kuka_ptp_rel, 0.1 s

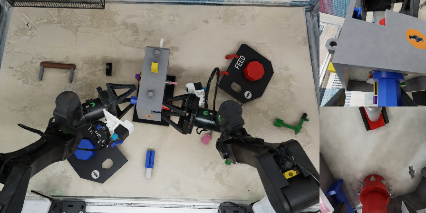R joints 24 99 29 66 -52 104, 292 -27 163, 24 97 -6, -31 2 -95, 67. L joints -19 89 29 51 43 84, 326 71 176, 46 -88 -12, -26 0 -97, 59. Camera 33 -11 1002, 30 0 -95, 3 -100 1

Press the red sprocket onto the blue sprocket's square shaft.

R: PTP_REL {A1 0.08, A2 -0.04, A3 -0.07, A4 -0.08, A5 0.00, A6 0.05}
R: GRIP(68.2)
L: PTP_REL {A1 0.06, A2 0.09, A3 0.08, A4 0.05, A5 0.06, A6 0.02}
L: GRIP(59.0)
